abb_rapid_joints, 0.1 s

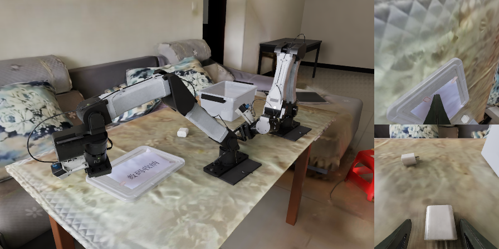R joints 98 97 25 -4 65 76, 120 11 26, 88 23 -41, 24 -97 -3, 72. L joints 78 138 125 -79 29 4, 175 662 83, 48 -13 -87, 84 -23 49, 0. Camera -533 988 553, 64 -66 -39, -71 -70 0
T_ROB_R: MoveAbsJ [97.8,97.1,25.2,-3.6,64.8,76.3], vmax, fine, tool0;
T_ROB_R: g_MoveTo 72.3;
T_ROB_L: MoveAbsJ [78.1,137.5,124.8,-79.4,29.4,4.2], vmax, fine, tool0;
T_ROB_L: g_MoveTo 0.0;

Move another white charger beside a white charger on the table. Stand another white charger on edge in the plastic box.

T_ROB_R: MoveAbsJ [96.9,98.4,23.6,0.5,63.7,72.4], vmax, fine, tool0;
T_ROB_R: g_MoveTo 72.5;
